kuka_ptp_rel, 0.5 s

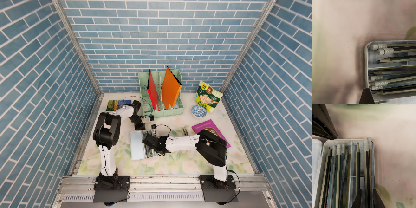R joints 66 114 69 -19 31 47, 256 61 42, 62 13 -78, 20 -98 -1, 15. L joints -16 115 79 -51 24 62, 339 137 38, -8 -40 -91, -97 -17 16, 0. Camera -123 64 885, 64 -2 -77, -1 -100 1

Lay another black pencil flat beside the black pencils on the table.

R: PTP_REL {A1 0.12, A2 0.00, A3 0.00, A4 0.00, A5 0.27, A6 0.02}
R: GRIP(0.0)
